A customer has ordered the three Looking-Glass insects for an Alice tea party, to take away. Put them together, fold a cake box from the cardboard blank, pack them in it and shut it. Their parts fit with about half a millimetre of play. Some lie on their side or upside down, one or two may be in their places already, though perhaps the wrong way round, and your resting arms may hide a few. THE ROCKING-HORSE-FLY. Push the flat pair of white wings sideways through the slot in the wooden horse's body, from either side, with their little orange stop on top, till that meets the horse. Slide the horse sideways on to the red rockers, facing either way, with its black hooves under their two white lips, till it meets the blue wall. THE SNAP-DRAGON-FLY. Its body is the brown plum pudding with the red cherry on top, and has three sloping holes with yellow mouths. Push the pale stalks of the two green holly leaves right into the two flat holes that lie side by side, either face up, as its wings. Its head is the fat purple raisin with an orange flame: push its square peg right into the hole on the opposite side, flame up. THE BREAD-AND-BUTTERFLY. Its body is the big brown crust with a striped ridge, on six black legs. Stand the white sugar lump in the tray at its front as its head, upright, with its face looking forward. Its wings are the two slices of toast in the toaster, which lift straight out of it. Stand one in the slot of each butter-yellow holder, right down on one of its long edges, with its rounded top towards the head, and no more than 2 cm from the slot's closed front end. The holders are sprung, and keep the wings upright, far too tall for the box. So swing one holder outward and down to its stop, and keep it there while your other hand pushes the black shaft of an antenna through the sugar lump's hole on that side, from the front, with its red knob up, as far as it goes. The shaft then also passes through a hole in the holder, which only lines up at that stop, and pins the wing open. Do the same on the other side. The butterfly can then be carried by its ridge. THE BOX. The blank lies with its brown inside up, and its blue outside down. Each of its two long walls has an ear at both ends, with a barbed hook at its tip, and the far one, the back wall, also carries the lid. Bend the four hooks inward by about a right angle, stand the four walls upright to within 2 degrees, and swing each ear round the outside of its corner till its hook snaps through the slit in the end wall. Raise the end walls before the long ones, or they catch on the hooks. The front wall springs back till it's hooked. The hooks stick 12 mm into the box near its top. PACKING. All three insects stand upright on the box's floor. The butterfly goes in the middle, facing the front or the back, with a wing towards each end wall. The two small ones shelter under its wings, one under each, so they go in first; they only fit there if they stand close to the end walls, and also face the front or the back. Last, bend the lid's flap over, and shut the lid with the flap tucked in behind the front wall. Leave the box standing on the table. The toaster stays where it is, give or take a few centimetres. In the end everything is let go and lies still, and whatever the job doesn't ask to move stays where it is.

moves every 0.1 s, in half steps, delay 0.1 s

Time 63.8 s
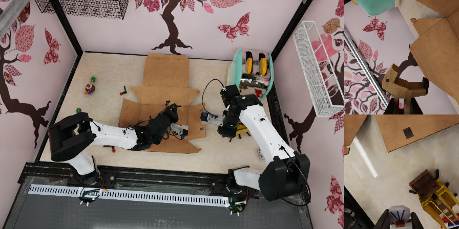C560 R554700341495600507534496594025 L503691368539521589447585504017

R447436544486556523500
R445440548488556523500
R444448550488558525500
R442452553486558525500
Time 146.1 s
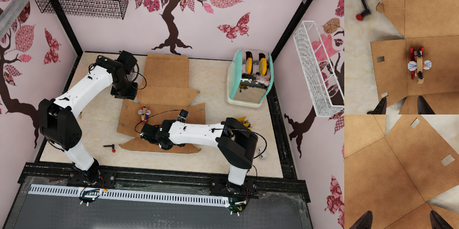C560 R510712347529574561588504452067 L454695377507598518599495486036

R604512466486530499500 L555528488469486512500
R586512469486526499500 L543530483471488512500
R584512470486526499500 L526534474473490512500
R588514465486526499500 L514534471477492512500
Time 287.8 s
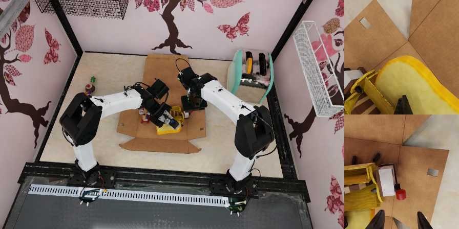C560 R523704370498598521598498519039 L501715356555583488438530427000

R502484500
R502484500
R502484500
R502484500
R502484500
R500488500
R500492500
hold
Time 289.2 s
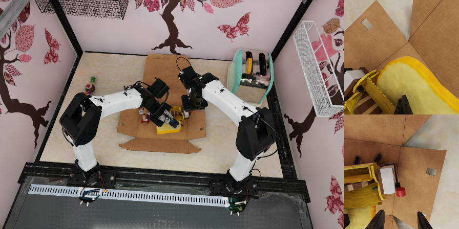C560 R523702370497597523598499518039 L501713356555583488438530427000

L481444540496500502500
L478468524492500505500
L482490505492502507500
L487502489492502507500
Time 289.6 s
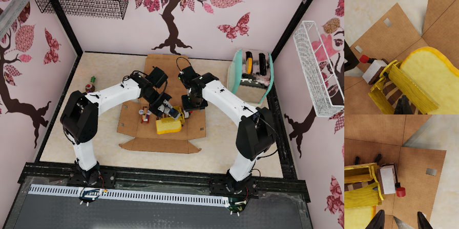C560 R523702370497597523598499518039 L500705363556582490440532427000

L491502491494502502500
L496498494
L498498496
hold
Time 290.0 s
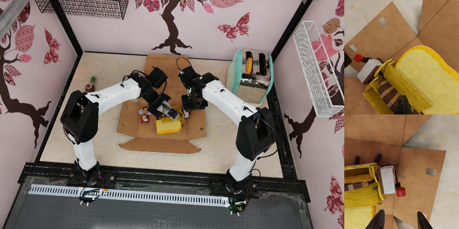C560 R523702370497597523598499518039 L499705362554583488438529427000

hold
hold
hold
hold
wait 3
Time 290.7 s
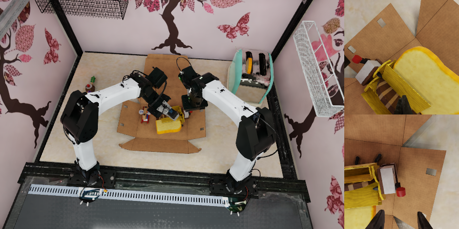C560 R523702370497597523598499518039 L499705361554583487438529427000

hold
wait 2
L492484505
L484472507
L476458506502498500500
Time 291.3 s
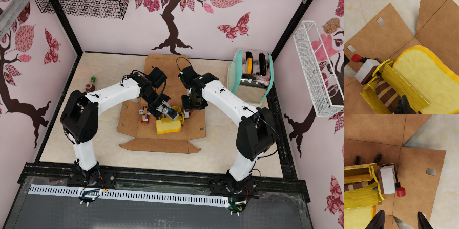C560 R523702370497597523598499518039 L498705362554583486438528427000

L470450502504494498500
L475458488507482491500
L480460479511470483500
L486470473514460479500
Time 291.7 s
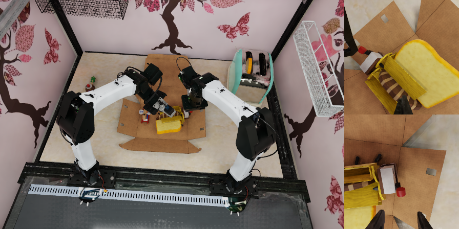C560 R523702370497597523598499518039 L494701362555583489442529424000

L497476484516452477500
R502484496 L504480496520448476500
R501468492 L508480499520446476500
R507454491502502500495 L506478504522444474500
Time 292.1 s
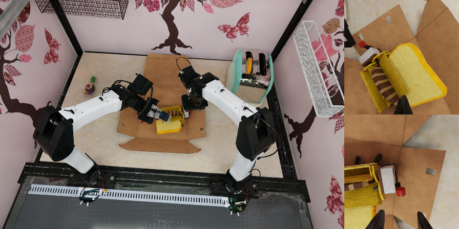C560 R523701370497597523598499518039 L490700355562578503460536416000

R515450491502502500495 L507474508522442472500
R542458503504506500495 L505472512522446474500
R565466517508510497495 L505470516520450474500
R582472530512512497495 L503470518520452476500
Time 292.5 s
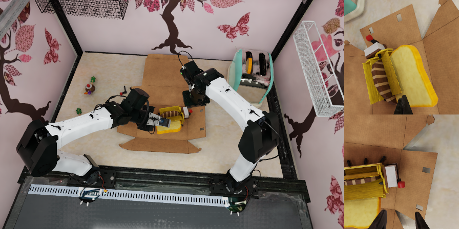C560 R524692370495596527599500517033 L490701351566572522482543412000

R566482527510508495500 L503472518517462481500
R562486529512504495500 L501472516517464481500
R565490535512504497500 L499472514516462479500
R575486542516506497500 L496476506516460479500
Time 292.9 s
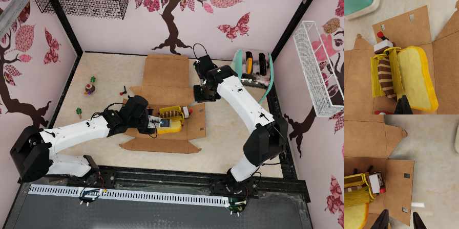C560 R535687374498594534599499510030 L490700351565567534497548412000

R565492535514506497500 L499472508515466481500
R561492534514504497500 L497468512516464479500
R563492537514504497500 L495470512516462479500
R574488545516506499500 L492474505516460477500
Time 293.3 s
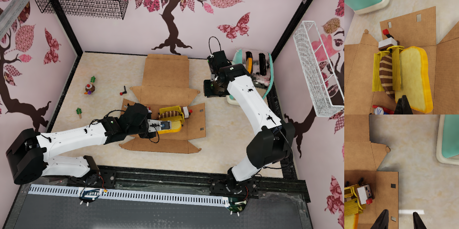C560 R545683379500591541600498505030 L489701349563563544509551414000

R559494538514504499500 L495472508514466479500
R555490538514502499500 L493468513516462477500
R557488542516502501500 L491468511516460475500
R568484547518504501500 L488470505518458475500
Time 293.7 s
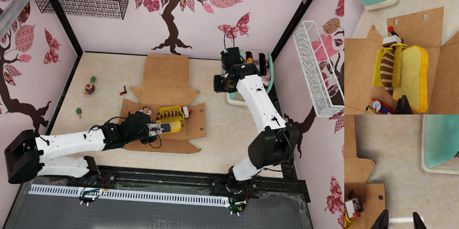C560 R556680384503588547600497499030 L489701347560559553521553418000

R555486542516504501500 L489470509516464477500
R551482542518502501500 L487466511516462475500
R556476548520502500500 L487466511516458473500
R566470555524504502500 L486468503516456473500
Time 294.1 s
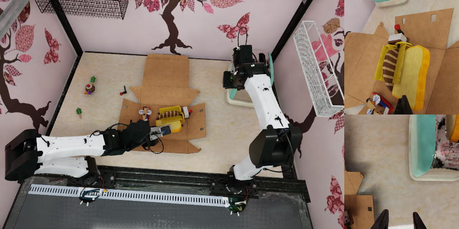C560 R566678389506585553600496494030 L488701345556554563532555423000

R556472548520502502500 L486470507514462475500
R554474552520502500500 L483474509514460475500
R556474556520502500500 L479480508514458477500
R567476561522504500500 L480482502514458475500
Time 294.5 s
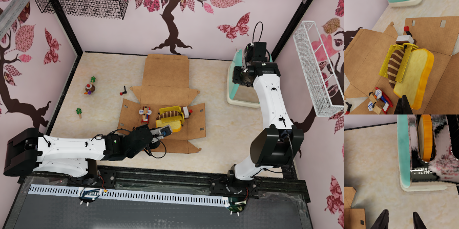C560 R576673394509579560599497488030 L488699343551548571545556430000

R556488554516502501500 L480482505512464477500
R552498556516500501500 L478480506514458475500
R547502561516500501500 L478480502516456475500
R549502562516500503500 L480480496516458475500
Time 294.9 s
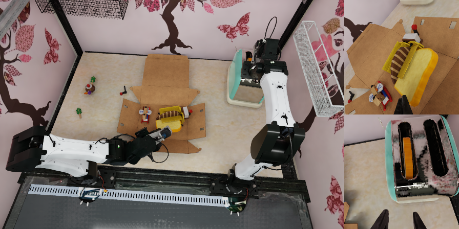C560 R585669399512575565599498483030 L487700342544544579556556438000

R540502553514500501500 L480472504514464475500
R526512548510496501500 L481466509512472477500
R513520545508496501500 L487466511511478481500
R511528543506496502500 L491468509509484485500
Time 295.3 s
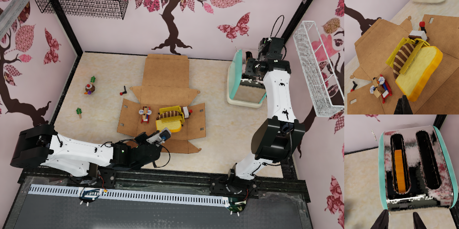C560 R590670404514572568598499481030 L486701341537540584565555446000

R513526537 L494470506509486487500
R511526533 L494474504509488489500
R510530531 L494474504509490489500
R512536531 L494476504509490489500
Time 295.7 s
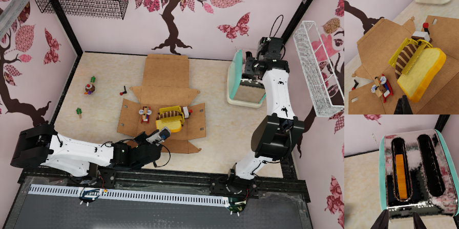C560 R590670406513570570598499482030 L485700341535539585566554448000

R512540529 L494476504509490489500
R510542529 L494476504509490489500
R510540525 L494476504509490489500
R510540521 L494476504509490489500
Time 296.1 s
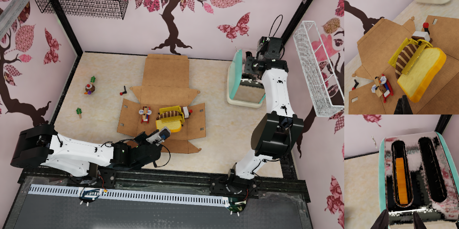C560 R590671409514569571598499482030 L485700341535538585567554448000

R509538517 L496478504507492489500
R507536516 L496482504505494492500
R509536513 L498486502504496494500
R509536513 L498488502502496494500
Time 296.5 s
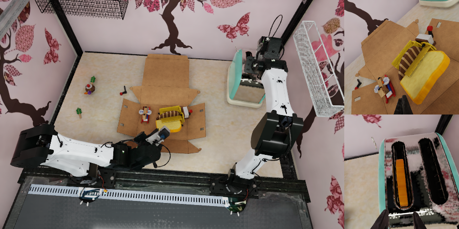C560 R591672409514569571598499482030 L485698342534535587569554452000

R507536514 L500490502502498494500
R507536514 L500490502
R509536513 L500490500
R509536513 L500492500
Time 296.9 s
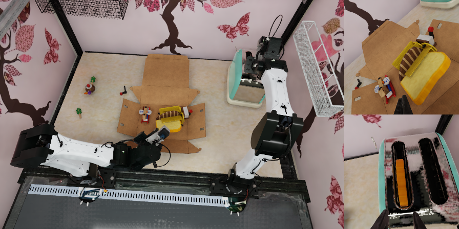C560 R591672409514569571598499482030 L485698342533535588570553452000

R507536514 L498492500
R507536514 L498492500
R509536513 L498492500
R509536513 L498492500
R509536513 L498492500
R507536514 L500492500
R507536514 L500494500
R507532512
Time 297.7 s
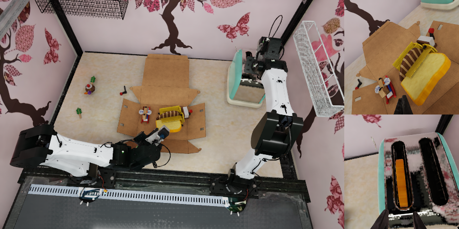C560 R591673410513569571598500482030 L485697342534534588571553453000

R505524510
R505520510
R505520510
R507520508
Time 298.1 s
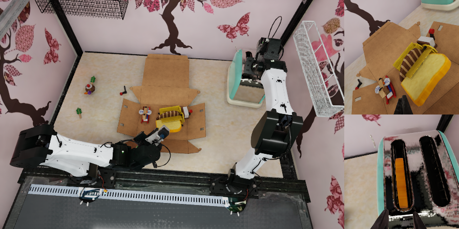C560 R591674410513570571598500482030 L485697342534534588571552453000

R507520508
R505520508
R505520508
R505520508
R505520508
R505520508
R505520508
R502514506
R500506504
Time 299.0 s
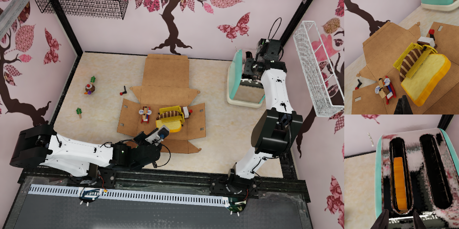C560 R592676411512570570598500482029 L485697342534534588571552453000

hold
hold
hold
hold
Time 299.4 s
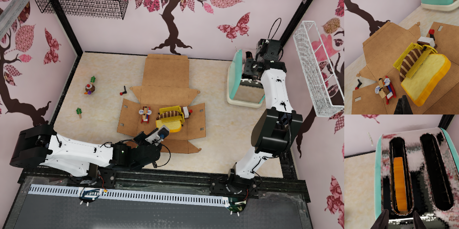C560 R592676411512570570598500483029 L485697342534534588571552453000

R503510510
R505518520
R505518518
R505518520
R505510518502502500500
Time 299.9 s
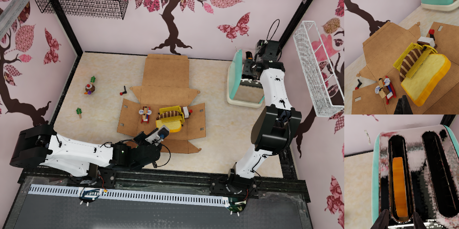C560 R592680413512571569599500483029 L485697342534534588571552453000

R505508520
R505504516
R505502516
R507500516504504498500
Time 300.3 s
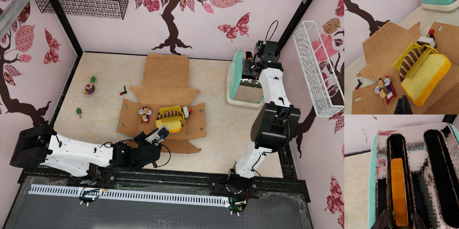C560 R592682415512571569599500483029 L485697342534534588571552453000

R507500517
R507500517
R505500516
R505496512
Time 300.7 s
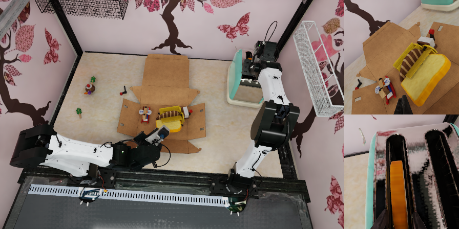C560 R593684417512571570599500483029 L485697342534534588571552453000

R505494508
R502496506
R502496506
R502496506
R502496504
R502496504
R502496504
R502496504
R502496504
R502496504
R504496504
R504496502
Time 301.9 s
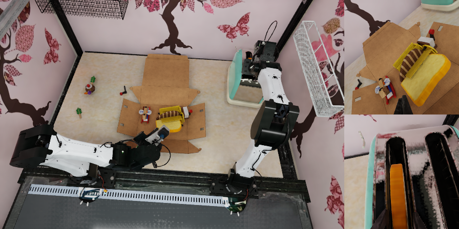C560 R593684418512570570598500483029 L485697342534534588571552453000

R502496502
R500496500
R502496500
R502496500500502500495
R502496500500502500495
R502496500500502502492
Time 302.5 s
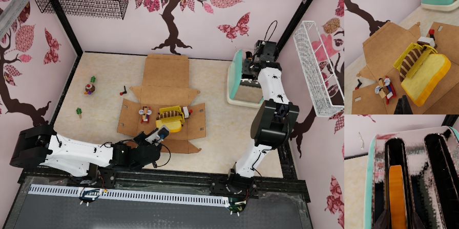C560 R593684418513570570598500482026 L485697342534534588571552453000

R502496500500502502492
R500494500500502502492
R498492500500502500492
R498490498500502500493
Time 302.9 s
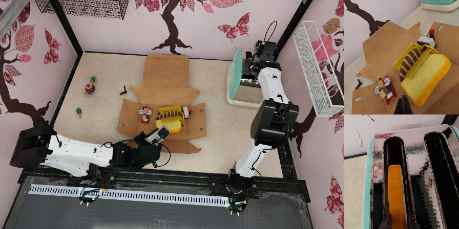C560 R594685418513570570598500482016 L485697342534534588571552453000

R500490498500502500494
R502492498500502500495
R502492498500502500495
R502492498502502500495
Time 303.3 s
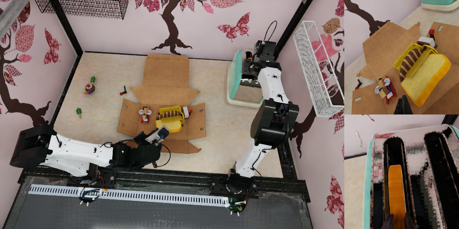C560 R594684418513570570598500482012 L485697342534534588571552453000

R502492498502502500506
R502492498
R502492498
R502492498
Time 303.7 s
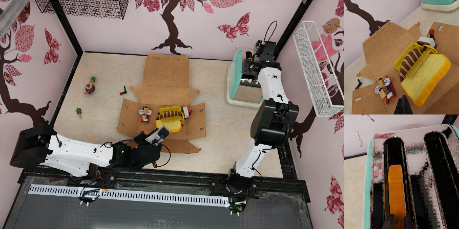C560 R594684418513570570598500481011 L485697342534534588571552453000

R500492498
R500492498
R500492498
R502492498
R502492498
R502492498
R500492498
R500492498
R500492498
R502492498
R502480498
R502468498
R502454496
R502442498
R500432496
R497428492
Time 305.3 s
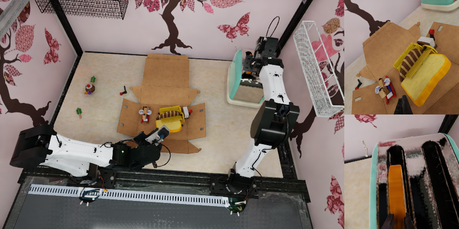C560 R594678419513569571598501481012 L485697342534534588571552453000

R497430490
R497438490494500500500
R497450490490498503500
R495462492488498503500
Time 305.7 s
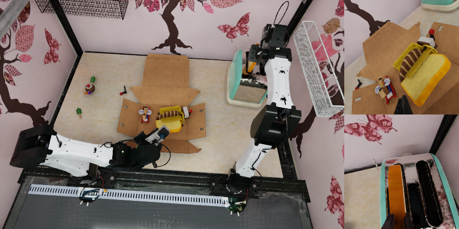C560 R594661418515565574598500480012 L485697342534534588571552453000

R493496492484496505500
R491524493482496505500
R494540494484496505500
R494540500486496505500
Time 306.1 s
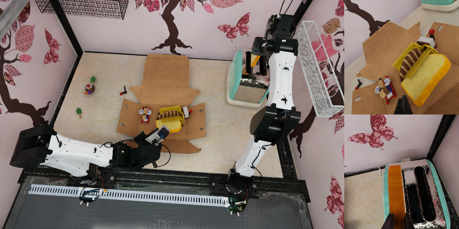C560 R594654417515566573598500480012 L485697342534534588571552453000

R494532504490496503500
R494530506492496503500
R495526508492496503500
R495526508492496503500
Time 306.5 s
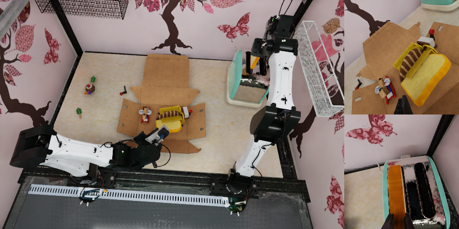C560 R594655417515568572598500480012 L485697342534534588571552453000

R495526508494496502500
R497524508494496502500
R497520508496496502500
R495520508496496502500
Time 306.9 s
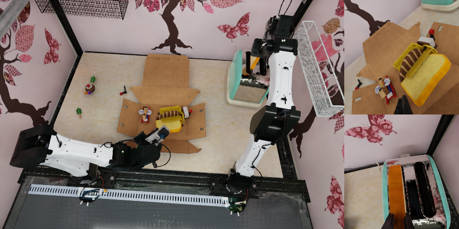C560 R594656417515569571598500480012 L485697342534534588571552453000

R495522508496496502500
R495520508496496502500
R497520508496496502500
R495522508496496502500
R495520508496496502500
R495522508496496502500
R495520508496496502500
R497514508496496502500
R495508508496496502500
R492500507494496504500
R488494505494496506500
R463496491490498523500
R436502477485498539500
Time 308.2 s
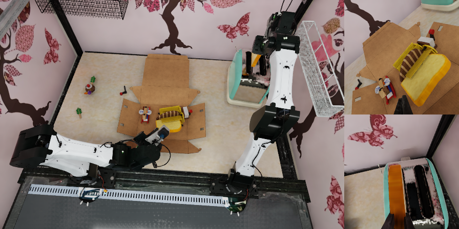C560 R594652417515568572598500479012 L485697342534534588571552453000

R417512466482500552500
R399524464478498558500
R393536460472498560500
R393532458473500562500
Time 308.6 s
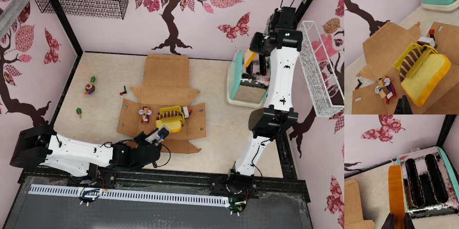C560 R586649412504572569595518476012 L485697342534534588571552453000

R395530460472502560500
R395534460468504561500
R395530458468504559500
R394526456466506559500
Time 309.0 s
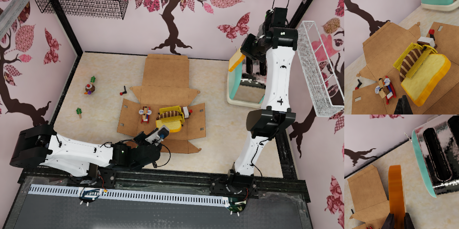C560 R573651407487578561587538469012 L485697342534534588571552453000

R396528456464508557500
R398528454462508555500
R398528452460508553500
R400530449458508551500
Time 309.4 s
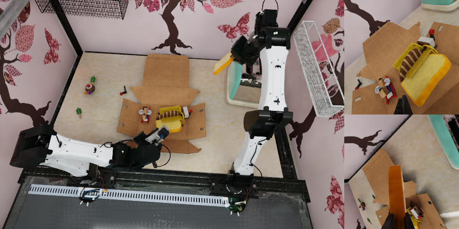C560 R560654402472581552574553458012 L485697342534534588571552453000

R400530447456510549500
R402528445455510547500
R401522443455512546500
R403516441455512546500
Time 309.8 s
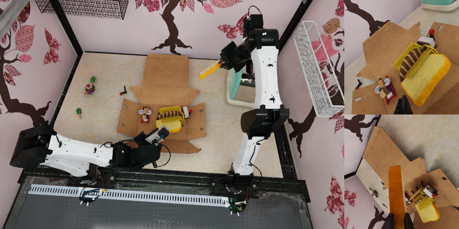C560 R547659397459583538559556442012 L485697342534534588571552453000

R405516441453512544500
R405518443451512542500
R408520445449512538500
R408522445449512536500
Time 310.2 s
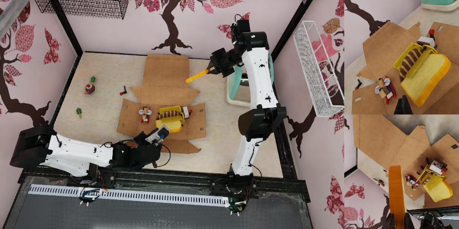C560 R535663390448581525545552427012 L485697342534534588571552453000

R408524445446514534500
R410528445444514532500
R410526449446514530500
R412526449446514530500
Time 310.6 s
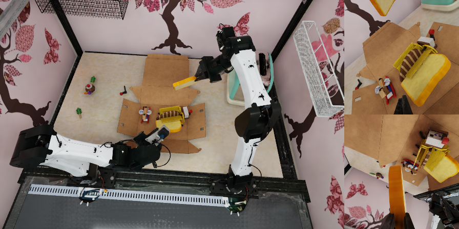C560 R522669384440579510533536413012 L485697342534534588571552453000

R414534450446514528500
R420536452446514524500
R437524463457510521500
R452524474467506519500
